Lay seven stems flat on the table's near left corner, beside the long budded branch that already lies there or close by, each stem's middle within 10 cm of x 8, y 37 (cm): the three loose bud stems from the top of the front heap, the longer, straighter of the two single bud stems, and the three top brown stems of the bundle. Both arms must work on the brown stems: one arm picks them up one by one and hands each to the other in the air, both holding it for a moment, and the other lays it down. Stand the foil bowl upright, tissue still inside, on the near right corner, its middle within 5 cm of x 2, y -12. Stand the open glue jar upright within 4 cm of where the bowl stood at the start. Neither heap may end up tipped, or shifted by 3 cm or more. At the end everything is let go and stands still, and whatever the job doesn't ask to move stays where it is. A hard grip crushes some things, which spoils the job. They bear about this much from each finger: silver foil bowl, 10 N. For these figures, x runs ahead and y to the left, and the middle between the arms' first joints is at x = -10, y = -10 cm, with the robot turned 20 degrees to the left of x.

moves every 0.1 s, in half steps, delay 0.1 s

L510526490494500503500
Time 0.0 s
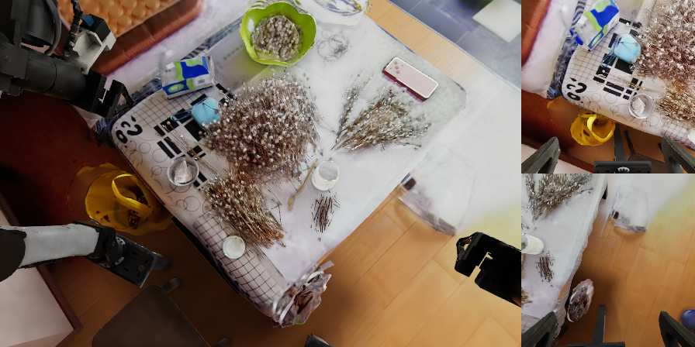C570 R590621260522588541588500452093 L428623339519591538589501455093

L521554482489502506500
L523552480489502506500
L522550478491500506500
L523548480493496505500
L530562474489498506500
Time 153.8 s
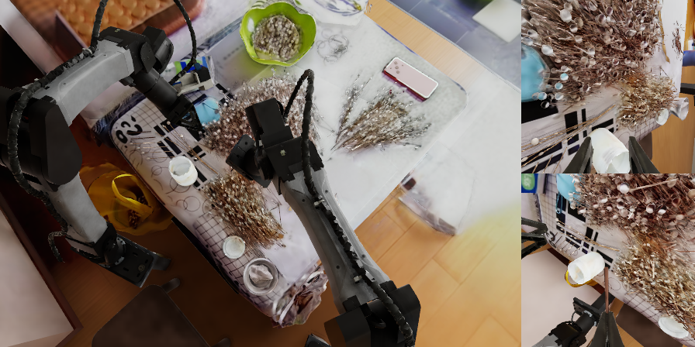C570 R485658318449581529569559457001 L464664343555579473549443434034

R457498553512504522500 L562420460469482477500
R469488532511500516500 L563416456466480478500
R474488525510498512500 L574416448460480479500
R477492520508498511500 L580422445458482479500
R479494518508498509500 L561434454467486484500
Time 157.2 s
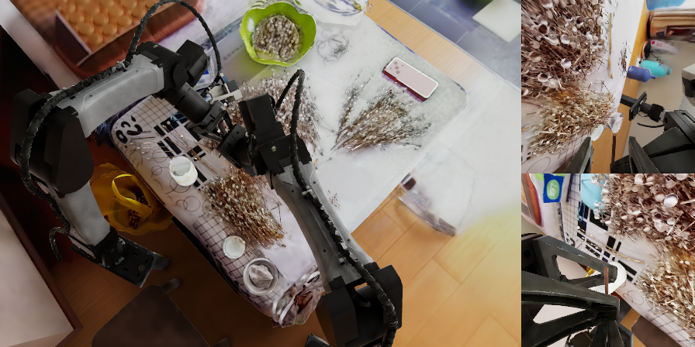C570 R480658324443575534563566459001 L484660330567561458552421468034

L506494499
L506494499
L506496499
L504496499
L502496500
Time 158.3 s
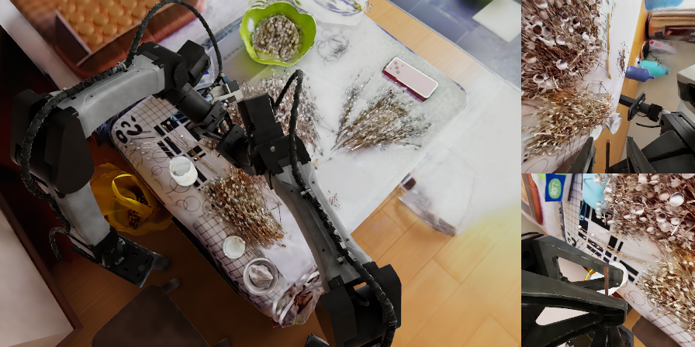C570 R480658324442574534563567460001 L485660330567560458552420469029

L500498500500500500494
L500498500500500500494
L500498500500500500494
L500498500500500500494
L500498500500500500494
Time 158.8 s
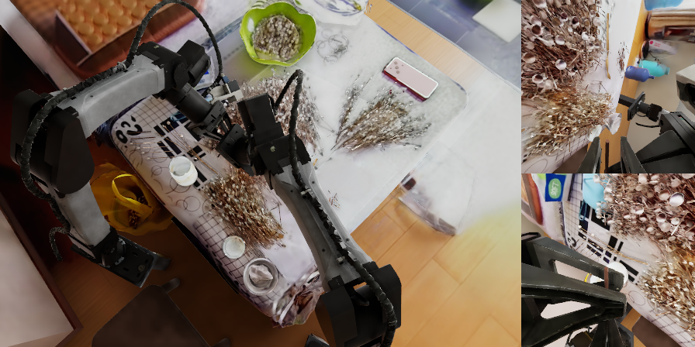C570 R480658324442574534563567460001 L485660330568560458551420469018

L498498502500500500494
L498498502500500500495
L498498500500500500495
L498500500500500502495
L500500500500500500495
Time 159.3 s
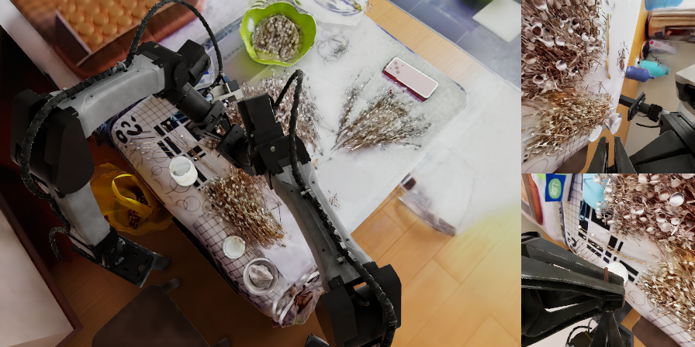C570 R480658324442574534563567460001 L485660330567561458552421468005

L500496498
L502494498
L502494498
L502494498
L502494498
L502494498
L502494498
L502494498
L502494498
L502494498
L502494498
L502494498
L502494498
L502494498
L502494498
L502494498
R500500500500500500512 L502494498
R500500500500500500512 L502494498
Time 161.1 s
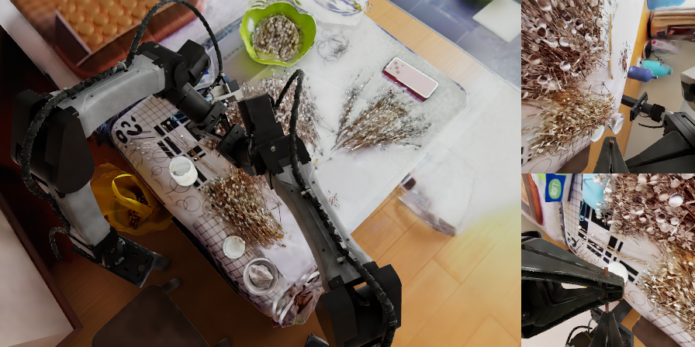C570 R480658324442574534563567460004 L485660330567561458552421468001

R500500500500500500509 L500496498
L493508505507502505500
L491514508510502508500
L491514508512502508500
R518482489498502498500 L491514508512502508500
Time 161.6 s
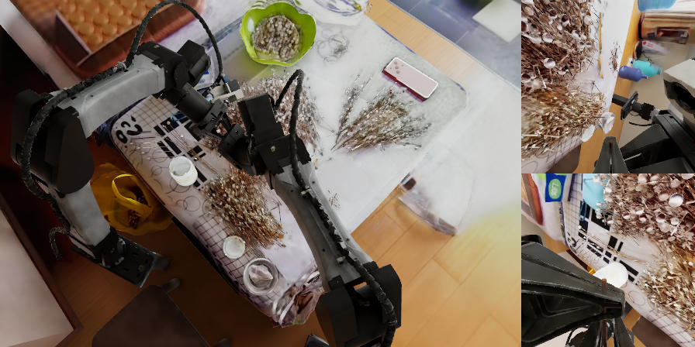C570 R480658324442574534563567460013 L486658329570556456549417473001

R535466478 L491514508512502508500
R556458459489504486500 L468508524518504509500
R573446444483504475500 L442500541526508510500
R568450449485504474500 L442504541528508511500
R588462435478508467500 L426532554540510517500
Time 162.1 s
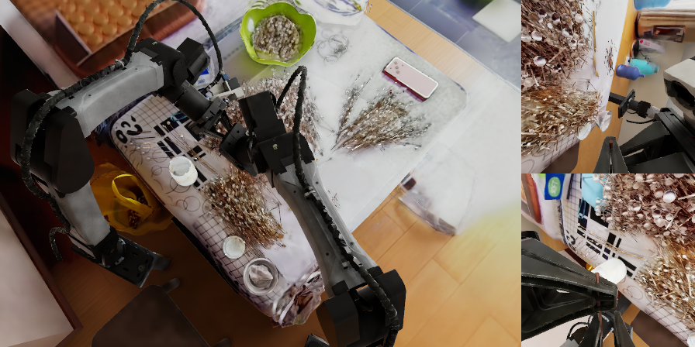C570 R481653323444576533564565460013 L485654330571554455546416472001

R609486419468512459500 L417560558547514524500
R594484432473508464500 L429562545545518524500
R585472432477506463500 L427570546550524528500
R585466428477506461500 L419576549554528529500
R585472428475506462500 L407582557559530532500
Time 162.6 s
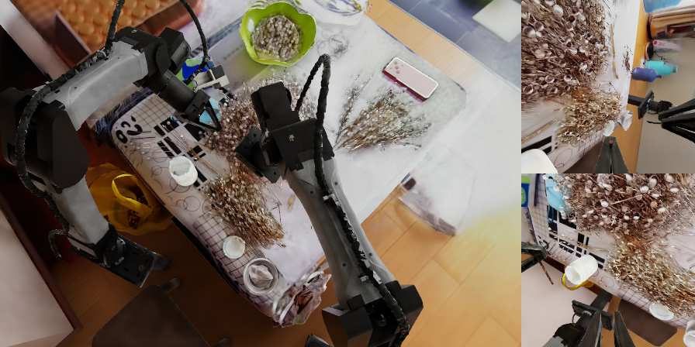C570 R496650313463590523573543448013 L475657338567565464547426453001

R585478430475506462500 L399586561559532536500
R567490443479504471500 L419576545546528532500
R547502457482502479500 L416574543547532534500
R531506470485500486500 L411574547547534536500
R523504480490500492500 L418566541541528533500
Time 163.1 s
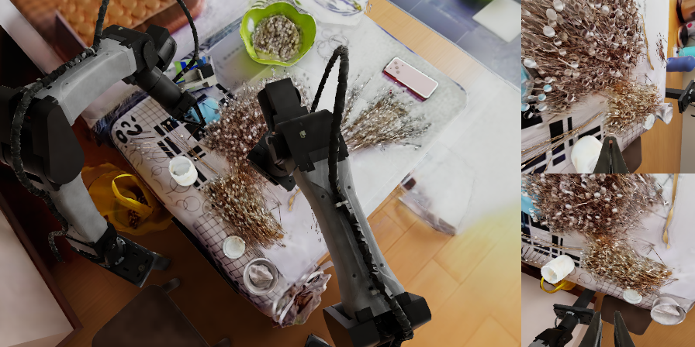C570 R504646306476596516577529443013 L464665345557578474545444431001

R520504484493500493500 L409566545541530535500
R518506487493500493500 L403566546541534537500
R518506487493500493500 L412558540535530536500
R518506487493500493500 L404558540535532538500
R516506487493500495500 L396560541536536542500
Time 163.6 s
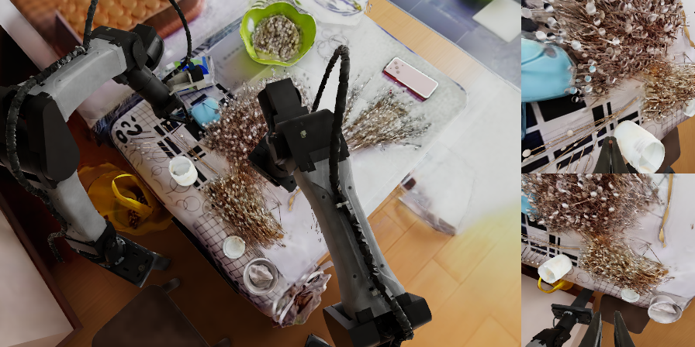C570 R504646306476596516577529443013 L453670351546587482540461417001

R516506489493500495500 L407556535531532539500
R514504489495500495500 L397552537530534541500
R511504492495500495500 L391550536531538545500
R509504492 L400546532526534542500
R509504492 L392546530524536544500
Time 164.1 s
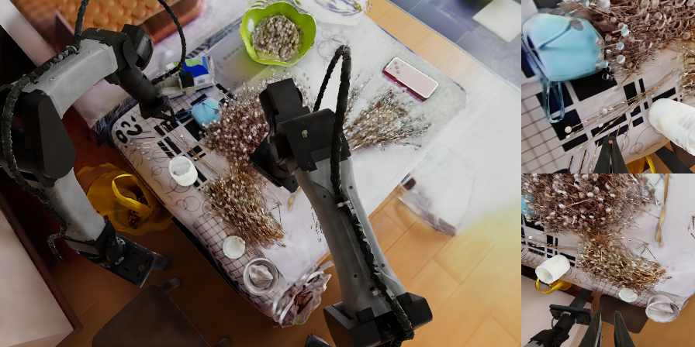C570 R505646306477596515577527443013 L441675355532594489530479407001

R509504492 L386542531523538549500
R509504492 L395540525520534545500
R507504493 L393546525518534545500
R507504493 L397550525514534544500
R509504492 L399552524514532544500
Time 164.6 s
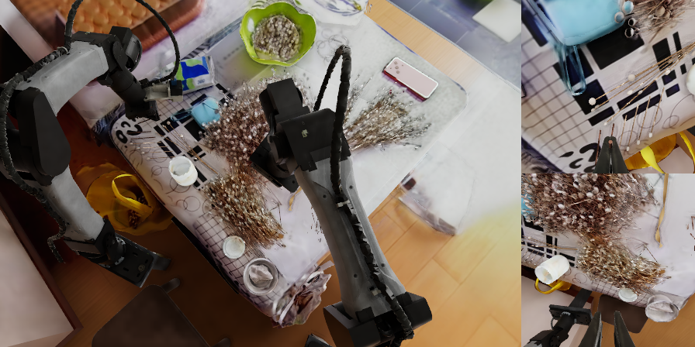C570 R505646306477596515577527443013 L429680358518598494517491402001

R507504493 L412546522511528541500
R507504493 L430552517506522535500
R509504492 L444554516503516530500
R509504492 L450554513503512526500
R507504493 L451552511503510526500
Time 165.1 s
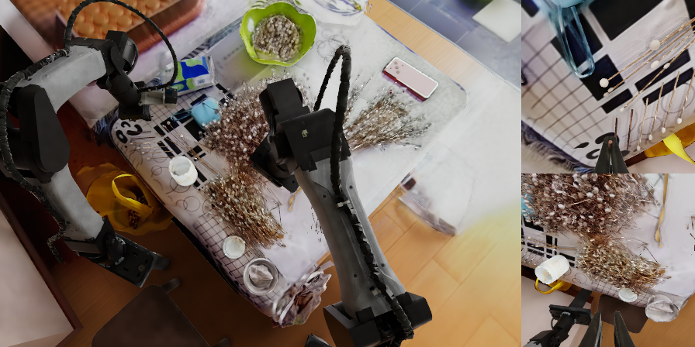C570 R505646306477596515577527443013 L423685361510599497508496400001

R507504493 L451546509502508524500
R507504493 L453542510502508524500
R507504493 L455542508502506524500
R509504492 L454542506500506524500
R507502495 L454540504500506524500
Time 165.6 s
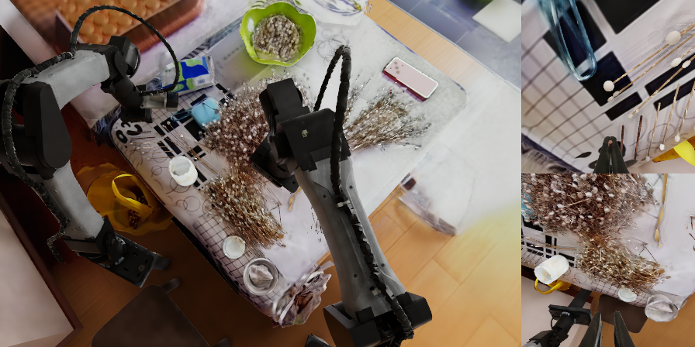C570 R505646305478596514577526442013 L422689362509600498507497400001

R506502497 L456534504500506524500
R504502497 L456528504500506522500
R504502497 L456526502500506522500
R504502497 L458524502500506522500
R504502497 L458524502500506522500
R504502497 L457524500500506522500
R504502497 L457524500500506522500
R504502497 L457524500500504522500
R504502497 L457524500500504522500
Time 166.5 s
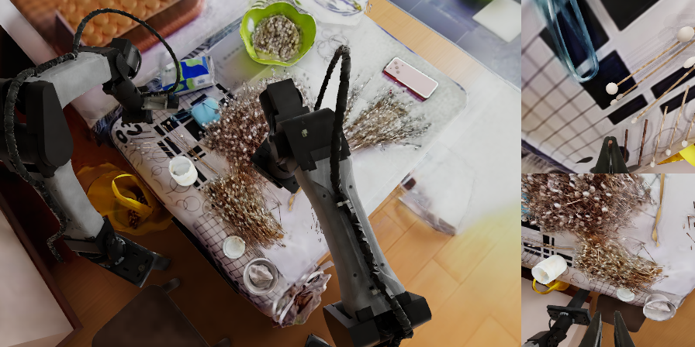C570 R506646305478597514578526442013 L422690362509600499507498400001

L457524500500504522500
L457522500498504523500
L457522500500504522500
L457522500500504522500
L457522500498504523500
L457522500498504523500
L457522500498504523500
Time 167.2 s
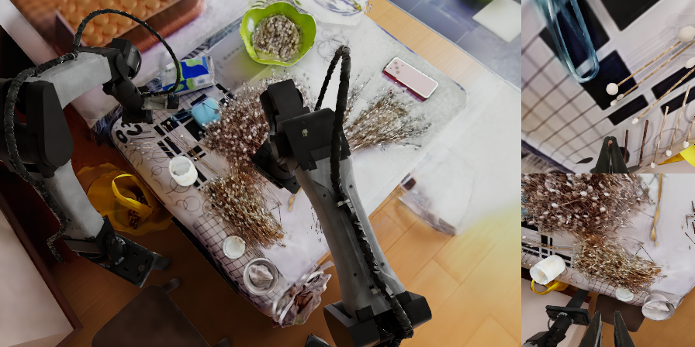C570 R506647305479597513578525442013 L422691362509600499507498400001

L457522500500504522500
L457522500500504522500
L461518499500504520500
L464516500500504520500
L465516500499504518500
L465516500499504518500
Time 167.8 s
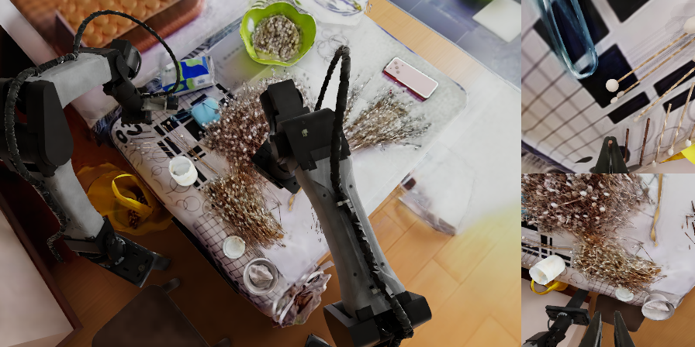C570 R506647305479597513578525442013 L421691362507600498506498400001

L467516500499504518500
L467514500499504518500
L467514500499504518500
L467514500501504518513
L467514500501504518513
L467514500499504518508
L467514500499504518500
L467514500499504518500
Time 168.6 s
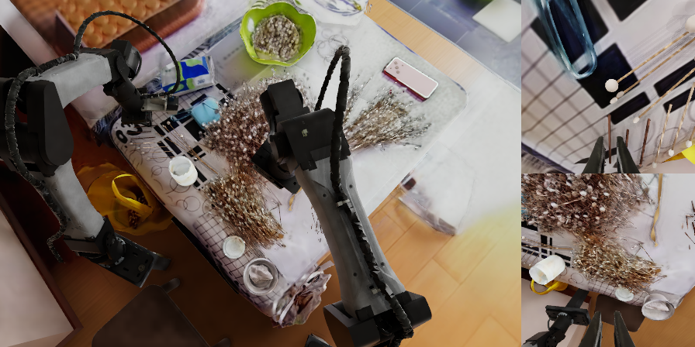C570 R506647305479597513578525442013 L421692362507600498506498400013

L468512502501504518500
L467486500499504518500
L467458500499504518500
L463420499501504518500
L461390497503504518500
L455370486503504518500
L451362476501504518500
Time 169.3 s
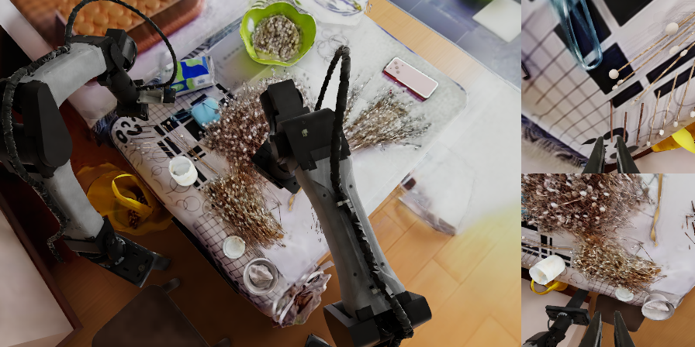C570 R506647305479597513578525442013 L420679364507600499506498400013

L450378468499504518500
L449398463495504519500
L455438463493504519500
L461464473495504519500
L464482480497504519500
